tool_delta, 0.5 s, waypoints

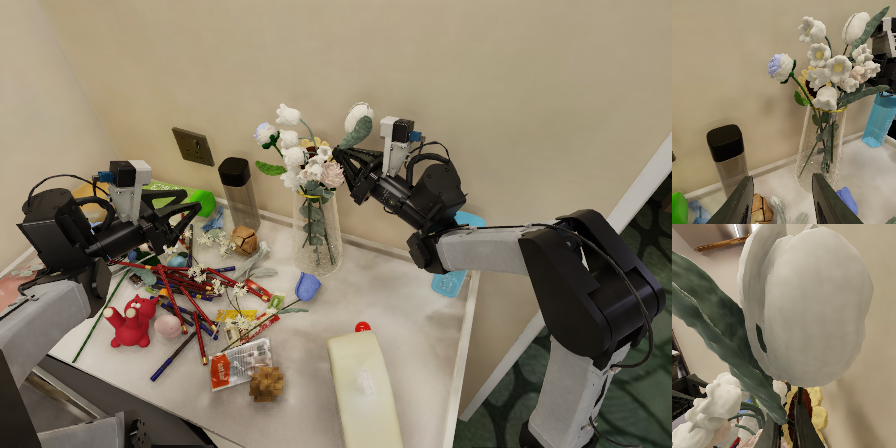R 8 397 543, -78 -30 56, 49 26 83, 11. L -252 443 467, 71 4 70, 70 -3 -71, 44. Camera 704, 0 73 68, 100 0 0

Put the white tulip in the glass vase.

R469513492495493502489 L500501500500500500501
